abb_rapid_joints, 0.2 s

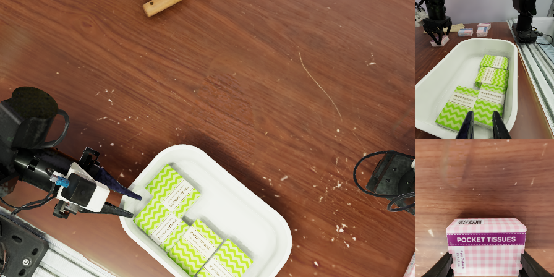R joints 12 109 68 -34 3 12, 382 -230 21, 23 0 -97, -1 -100 0, 61. L joints -12 64 6 10 66 50, 147 118 78, 8 -95 -31, -100 -7 -6, 20. Camera 161 -7 774, 18 10 -98, 49 -87 0
T_ROB_R: MoveAbsJ [11.7,109.5,67.9,-34.3,2.8,11.8], vmax, fine, tool0;
T_ROB_R: g_MoveTo 61.1;
T_ROB_L: MoveAbsJ [-11.7,64.1,6.0,10.5,66.0,49.5], vmax, fine, tool0;
T_ROB_L: g_MoveTo 20.2;

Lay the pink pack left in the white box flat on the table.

T_ROB_R: MoveAbsJ [11.7,109.4,67.7,-34.3,2.8,11.8], vmax, fine, tool0;
T_ROB_R: g_MoveTo 87.0;
T_ROB_L: MoveAbsJ [-11.9,64.2,5.2,8.9,62.6,49.4], vmax, fine, tool0;
T_ROB_L: g_MoveTo 20.4;
